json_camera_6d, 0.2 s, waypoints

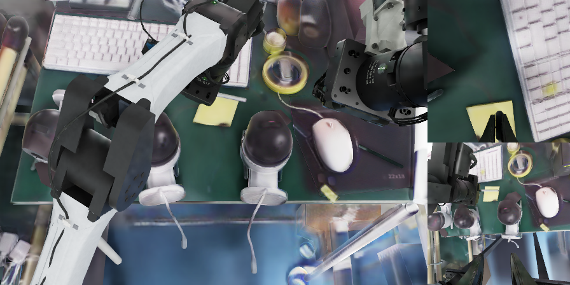R 145 -61 502, -29 -1 96, 92 26 28, 32. L -34 -105 789, -23 19 95, 35 -90 26, 9. Camera 727, 4 -44 -90
{"right": {"position": [0.145, -0.061, 0.502], "rotation": [0.255, -0.964, 0.070, 0.924, 0.265, 0.277], "gripper": 0.032}, "left": {"position": [-0.034, -0.105, 0.789], "rotation": [-0.907, -0.397, -0.143, 0.352, -0.898, 0.265], "gripper": 0.009}}

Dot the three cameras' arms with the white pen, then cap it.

{"right": {"position": [0.150, -0.055, 0.511], "rotation": [0.229, -0.970, 0.087, 0.938, 0.243, 0.248], "gripper": 0.032}, "left": {"position": [-0.042, -0.088, 0.817], "rotation": [-0.884, -0.430, -0.182, 0.369, -0.882, 0.293], "gripper": 0.000}}
